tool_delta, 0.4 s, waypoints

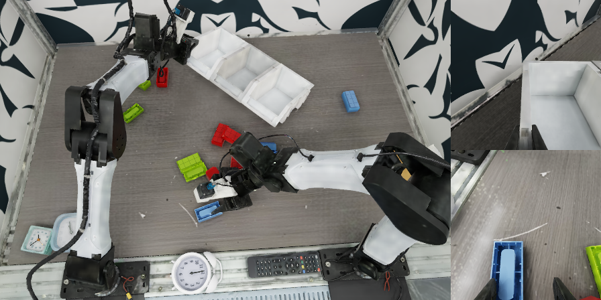R -36 731 209, -71 68 -22, -34 -6 94, 52. L -98 670 684, 60 44 67, 75 -3 -66, 11. Camera 771, 0 90 43, 100 0 0

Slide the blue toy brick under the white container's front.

R491490508505500501501 L500500500500500500489
